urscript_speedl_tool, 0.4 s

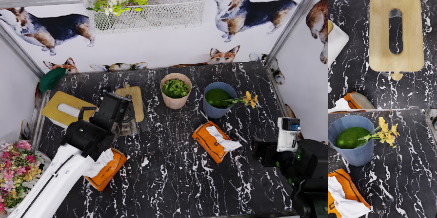R 316 606 211, 0 59 81, 100 0 0, 89. L -166 617 280, -9 82 56, 99 0 16, 87. Camera 843, -1 88 47, 100 2 0

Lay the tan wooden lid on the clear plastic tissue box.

speedl(in_tool([0.000, 0.000, 0.000, 0.00, 0.00, 0.00]), a=5) # right
rq_move(9) # right
speedl(in_tool([0.000, 0.000, 0.000, 0.00, 0.00, 0.00]), a=5) # left
rq_move(12) # left
